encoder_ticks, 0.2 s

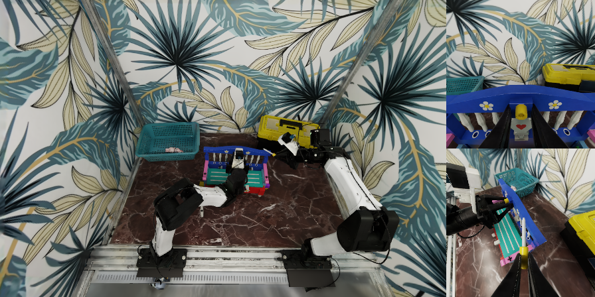R joints -1 85 79 -48 -45 -45, 361 -187 262, 41 70 -58, 86 -51 -1, 12. L joints -53 111 58 54 -51 2, 401 -12 216, 100 -4 0, -4 -100 -1, 30. Camera -114 68 893, 63 -1 -78, 0 -100 2
2041,3014,2941,1499,1537,1534,12,1444,3309,2713,2660,1473,2068,30

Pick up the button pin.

2041,3014,2941,1499,1537,1534,0,1444,3321,2706,2681,1472,2068,0
